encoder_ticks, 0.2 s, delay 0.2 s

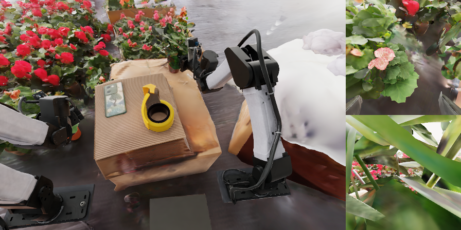R joints 12 143 78 70 -25 2, 588 -118 353, 80 60 9, 60 -80 0, 41. L joints -5 92 15 35 -31 -27, 314 368 262, 69 46 -56, 58 -82 4, 89. Camera -77 -1 790, 57 -11 -82, -11 -99 5
2180,3671,2933,2845,1759,2072,41,1988,3100,2221,2450,1692,1736,89

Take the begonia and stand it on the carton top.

2180,3670,2931,2845,1760,2071,37,2016,3203,2223,2520,1678,1739,91
